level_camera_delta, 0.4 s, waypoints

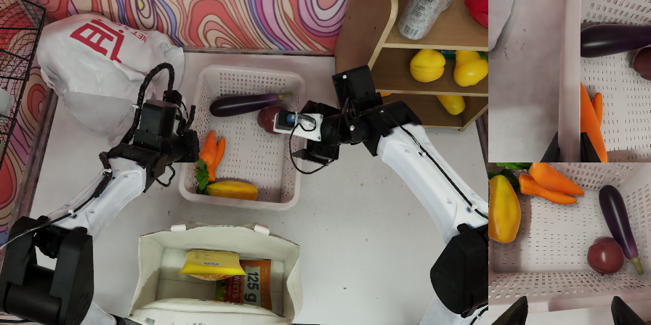R 120 750 377, -54 80 26, 12 -24 96, 70. L -116 813 398, 29 79 54, 96 -27 -12, 15. Camera 905, 1 92 39, 100 -1 0

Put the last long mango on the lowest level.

R419566447461492505501 L500500500500500500495
